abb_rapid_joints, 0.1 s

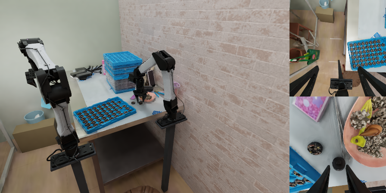R joints 18 101 62 -52 1 30, 283 -220 35, -1 -1 -100, -22 -98 1, 40. L joints 14 77 99 -84 6 10, 275 355 313, 47 0 -88, 2 -100 1, 95. Camera -662 256 652, 77 -42 -48, -48 -88 0
T_ROB_R: MoveAbsJ [18.1,100.8,62.4,-52.2,0.7,30.2], vmax, fine, tool0;
T_ROB_R: g_MoveTo 39.9;
T_ROB_L: MoveAbsJ [13.7,77.2,98.7,-84.3,6.5,10.1], vmax, fine, tool0;
T_ROB_L: g_MoveTo 94.6;

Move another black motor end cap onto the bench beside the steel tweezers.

T_ROB_R: MoveAbsJ [17.7,102.4,61.5,-49.8,0.1,29.3], vmax, fine, tool0;
T_ROB_R: g_MoveTo 39.8;
